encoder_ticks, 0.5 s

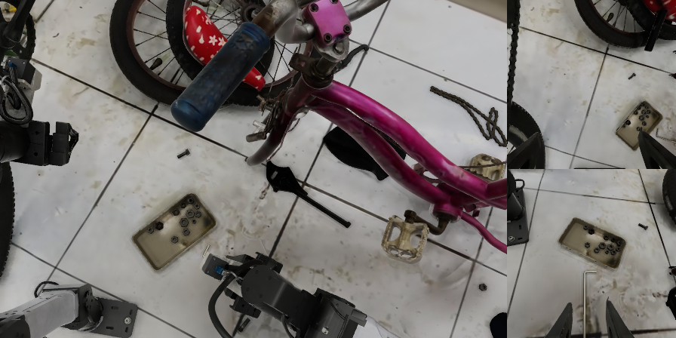R joints 71 70 45 -16 4 -6, 125 27 154, 31 70 -65, 95 -29 13, 30. L joints 12 76 99 -84 7 10, 274 350 307, 49 -1 -87, 1 -100 2, 92. Camera 52 -32 963, 31 5 -95, 16 -99 0
2861,2844,2558,1867,2097,1975,30,2189,2915,3173,1090,2132,2164,92

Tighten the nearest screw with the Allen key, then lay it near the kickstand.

2861,3003,2490,2087,2086,1961,29,2189,2915,3173,1090,2132,2164,92
